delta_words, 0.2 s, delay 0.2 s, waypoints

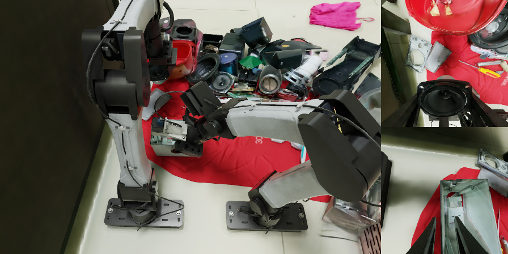R -53 632 418, -58 79 19, 8 -18 98, 34. L -108 527 608, 0 99 11, 100 0 -4, 79. Camera 705, -1 80 61, 100 2 0

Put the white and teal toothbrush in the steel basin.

R right 10 up 14 near 5 tipaway 0 open 1 L right 0 tipaway 1 close 15
